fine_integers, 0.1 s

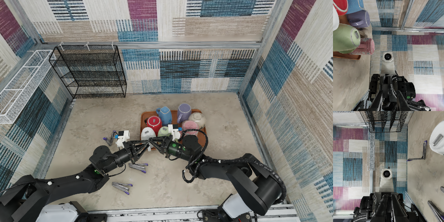R 275 3 203, 43 90 -2, -1 -2 -100, 7. L 255 24 209, 49 -87 0, 1 1 100, 22. Camera -123 -58 883, 64 -1 -77, -3 -100 -2
27484,299,20259,-15635,3510,-3416,726,25489,2378,20906,15288,4107,3932,2183

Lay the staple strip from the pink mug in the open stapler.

27486,299,20254,-15636,3511,-3416,404,25535,2199,20362,15463,4048,3986,1684
